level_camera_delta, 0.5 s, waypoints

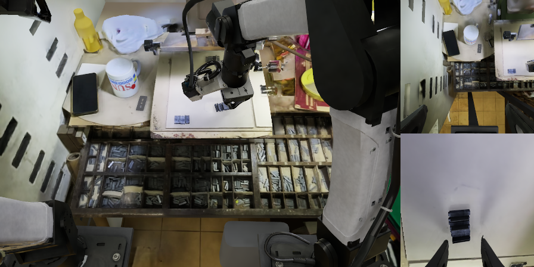R 64 530 455, -3 99 16, -21 -16 96, 36. L -278 239 371, 2 88 47, 100 0 -4, 92. Camera 556, -1 83 55, 100 2 0

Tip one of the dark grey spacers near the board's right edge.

R501507498498500499494
